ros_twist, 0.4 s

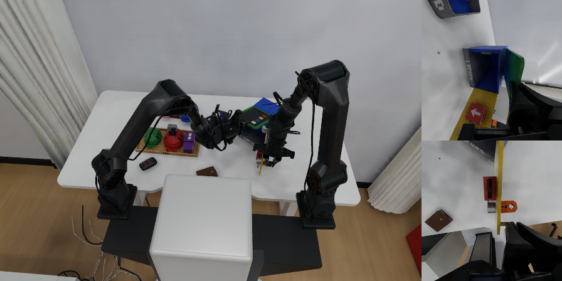R 201 -200 111, 1 1 -100, -21 -98 -1, 14. L 358 -104 163, 71 -63 -32, 25 -20 95, 6. Camera -478 -11 983, 67 3 -74, 5 -100 0

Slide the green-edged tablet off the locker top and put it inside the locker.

right_twist: {linear: {x: 0.000, y: 0.000, z: 0.000}, angular: {x: 0.00, y: 0.00, z: 0.00}}
right_gripper: {position: 0.007}
left_twist: {linear: {x: -0.043, y: 0.094, z: 0.044}, angular: {x: 0.12, y: 0.13, z: -0.25}}
left_gripper: {position: 0.000}
